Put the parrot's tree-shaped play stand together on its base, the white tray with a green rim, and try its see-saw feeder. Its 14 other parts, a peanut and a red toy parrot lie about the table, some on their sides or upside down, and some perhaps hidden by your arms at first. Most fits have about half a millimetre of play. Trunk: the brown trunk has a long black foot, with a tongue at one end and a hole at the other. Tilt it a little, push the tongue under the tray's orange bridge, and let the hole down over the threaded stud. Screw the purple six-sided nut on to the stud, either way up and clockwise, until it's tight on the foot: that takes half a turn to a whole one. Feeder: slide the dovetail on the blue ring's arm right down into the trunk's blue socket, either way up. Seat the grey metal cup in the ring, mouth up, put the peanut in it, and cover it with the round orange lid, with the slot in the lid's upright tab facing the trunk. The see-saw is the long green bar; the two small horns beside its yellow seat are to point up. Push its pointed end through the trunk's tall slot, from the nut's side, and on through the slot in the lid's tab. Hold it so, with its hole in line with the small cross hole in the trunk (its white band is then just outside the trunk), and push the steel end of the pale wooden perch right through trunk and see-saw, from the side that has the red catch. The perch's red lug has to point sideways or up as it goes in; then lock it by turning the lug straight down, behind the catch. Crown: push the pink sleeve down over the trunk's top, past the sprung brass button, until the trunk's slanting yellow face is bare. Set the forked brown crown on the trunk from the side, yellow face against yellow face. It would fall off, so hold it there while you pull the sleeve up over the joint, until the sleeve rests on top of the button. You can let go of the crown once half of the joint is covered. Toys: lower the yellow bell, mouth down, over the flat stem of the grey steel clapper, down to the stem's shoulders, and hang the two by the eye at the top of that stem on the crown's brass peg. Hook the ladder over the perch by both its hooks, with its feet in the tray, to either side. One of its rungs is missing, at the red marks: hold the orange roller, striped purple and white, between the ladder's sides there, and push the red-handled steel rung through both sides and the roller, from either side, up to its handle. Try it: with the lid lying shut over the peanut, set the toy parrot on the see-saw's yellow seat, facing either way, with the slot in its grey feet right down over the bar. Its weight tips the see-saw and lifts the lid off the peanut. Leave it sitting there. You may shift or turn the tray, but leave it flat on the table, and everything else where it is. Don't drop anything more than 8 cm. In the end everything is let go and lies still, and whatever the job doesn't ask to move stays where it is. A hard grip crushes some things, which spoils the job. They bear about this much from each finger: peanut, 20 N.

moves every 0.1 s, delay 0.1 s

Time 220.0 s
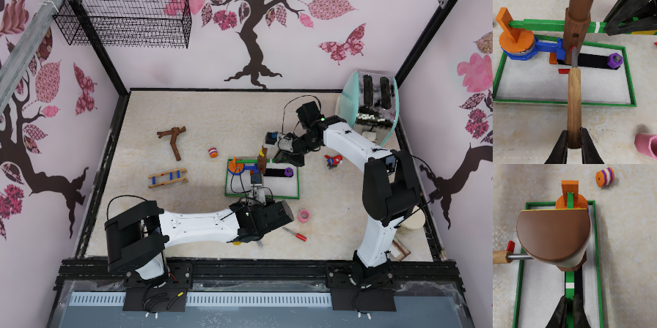C560 R523705373439579501504503600008 L511707339515569570598482497014

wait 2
R502500500
R504500500
R505500500
R507500500
R508499500
R509499499500500501493
R510499499
R512499499
R513499498
R515499498
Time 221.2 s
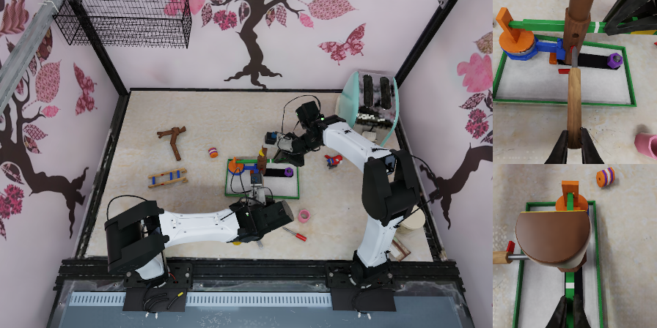C560 R523705373439579500504503600008 L511707339515569570598482497014

R515499498
R515499498
R515499498
R514499498
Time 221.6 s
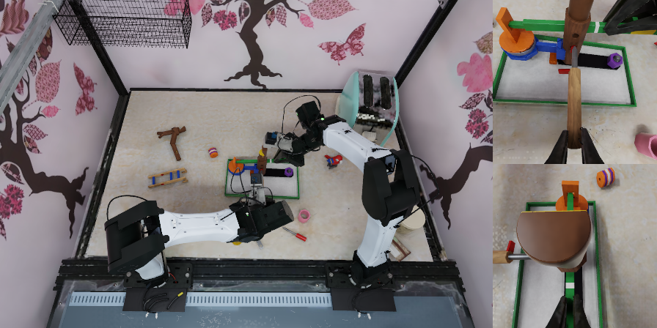C560 R523705373439579500504503600008 L511707339515569570598482497014

R514499498
R514499498
R514499498
R514499498
R510499499
R506499500
R506499500
R509499500
R512499500
R515498500
R518498499
R520498499499501500493
R522498499
R521498499
R520498499
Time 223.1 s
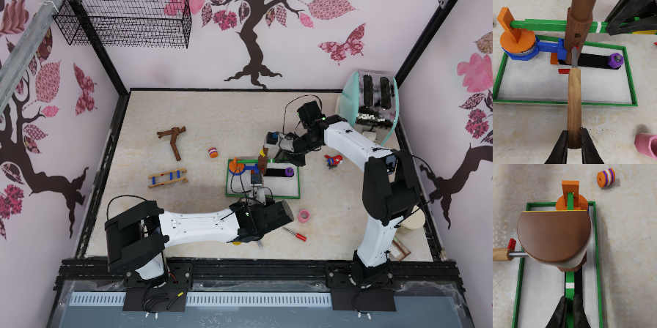C560 R523705373438578500503503600008 L511707339515569570598482497014

R519498499
R518498499
R518498499
R518498499
R518498499
R518498499
R518498499 L512502500500503501490
R518498499 L525504500500506502490
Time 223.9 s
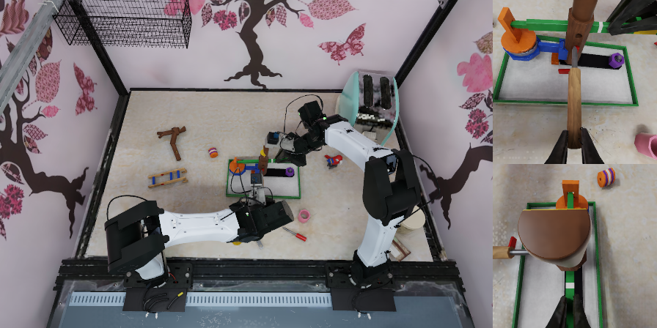C560 R524705373438578499503503600008 L511707339515569570598482497014

R518498499 L539507500500509504490
R518498499 L547508499501511504490
R518498499 L538505498500510503490
R518498499 L538506498500511502490
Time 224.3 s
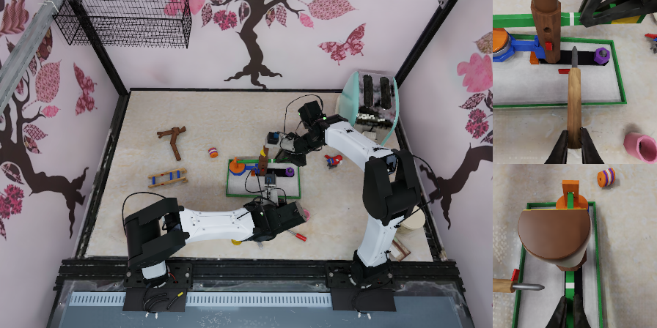C560 R524705373438578499503503600008 L521709339516570570599487490014

R518498499 L540506498500512503490
R518498499 L542507498500512503490
R518498499 L546509496500513503490
R518498499 L546509496500513503490
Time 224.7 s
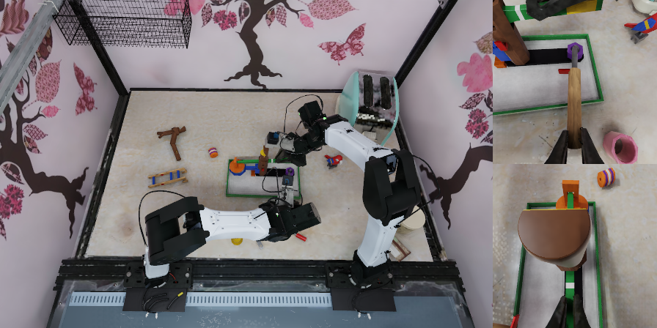C560 R524705373438578499503503600008 L532711339520570568598490481014

R518498499 L541508497500512503490
R518499499 L542509497501513503490
R518498499 L543510496501513503490
R518498499 L536508497501511502490
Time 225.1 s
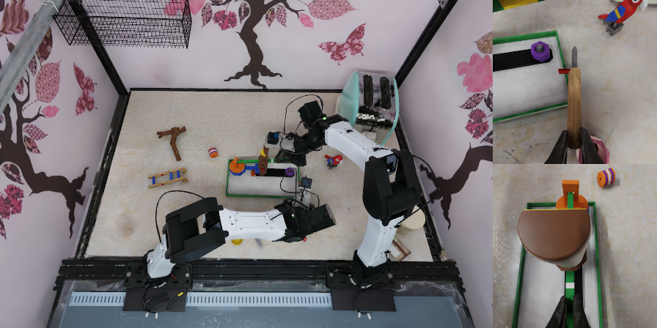C560 R524705373438578499503503600008 L543714338524570567596493472014

R518498499 L538510496500511503490
R518498499 L537510496500511503490
R518499499 L532509497500510502490
R518498499 L525514495500510504490
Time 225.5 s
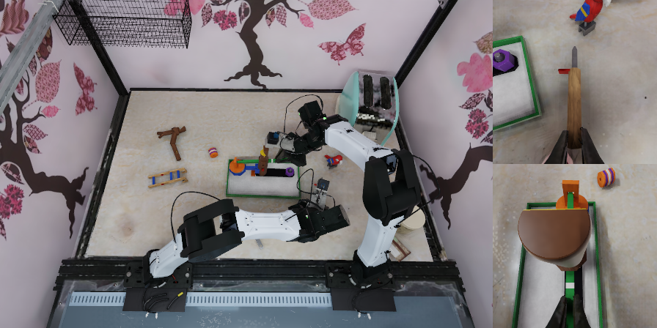C560 R524705373438578499503503600008 L556716338530570565593495463014

R518498499 L521515495500509504490
R518499499 L524514496500508502490
R518498499 L519512496500507502490
R518498499 L516511495500506501490
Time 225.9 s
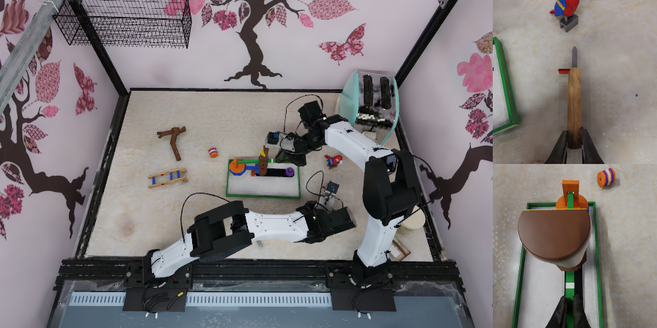C560 R524705373438578499503503600008 L562720338532570564590499457014

R518498499 L514511496500505500490
R518498499 L513510497500504500490
R518498499 L513511497500504500490
R518498499 L513510497499504499490
